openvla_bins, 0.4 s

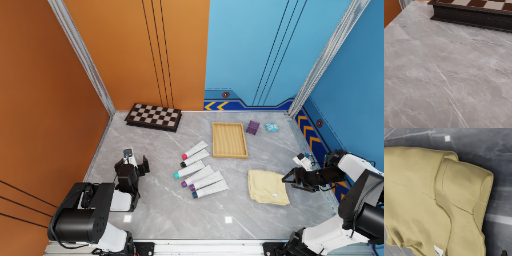R 426 239 750, -53 42 74, 83 45 33, 67. L -281 150 824, -23 -49 84, 97 -12 19, 96. Camera 797, -1 -64 -77

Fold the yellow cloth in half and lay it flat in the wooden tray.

124 132 135 129 130 129 176 128 128 128 128 128 128 255
